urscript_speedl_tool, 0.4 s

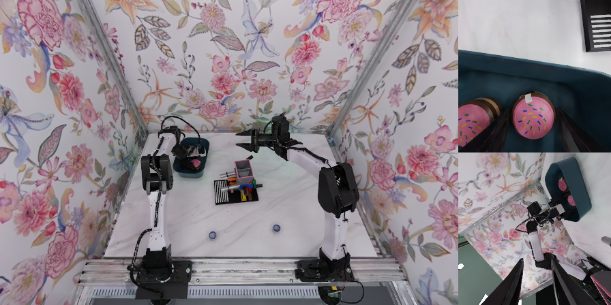R 50 631 590, -96 19 21, 5 84 -54, 41. L -177 851 617, 49 87 2, 5 0 -100, 71. Camera 882, 1 77 63, 100 -1 0

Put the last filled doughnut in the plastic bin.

speedl(in_tool([0.000, 0.000, 0.000, 0.00, 0.00, 0.00]), a=5) # right
rq_move(142) # right
speedl(in_tool([0.003, -0.003, -0.063, 0.01, 0.00, 0.00]), a=5) # left
rq_move(60) # left
